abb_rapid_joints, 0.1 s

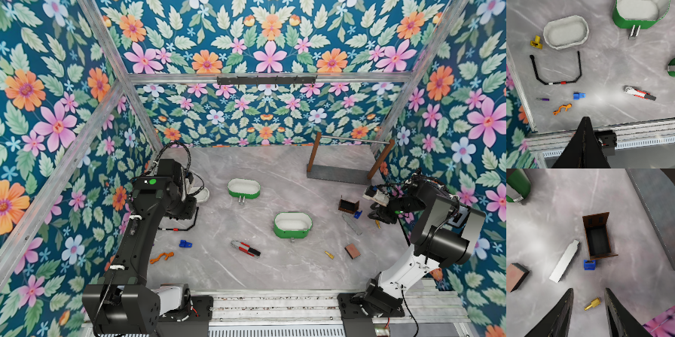R joints -33 103 67 -54 -31 -90, 311 -402 73, 26 42 -87, 84 -53 0, 43. L joints 0 73 73 -75 3 9, 252 294 205, 25 -5 -97, -17 -99 0, 0. Camera -114 71 888, 63 0 -78, -2 -100 -1
T_ROB_R: MoveAbsJ [-32.7,102.7,67.1,-54.1,-31.2,-90.3], vmax, fine, tool0;
T_ROB_R: g_MoveTo 42.9;
T_ROB_L: MoveAbsJ [-0.3,73.1,72.6,-74.6,2.8,8.6], vmax, fine, tool0;
T_ROB_L: g_MoveTo 0.0;

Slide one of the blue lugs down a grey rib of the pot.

T_ROB_R: MoveAbsJ [-32.6,102.9,66.9,-53.9,-31.2,-90.1], vmax, fine, tool0;
T_ROB_R: g_MoveTo 42.0;
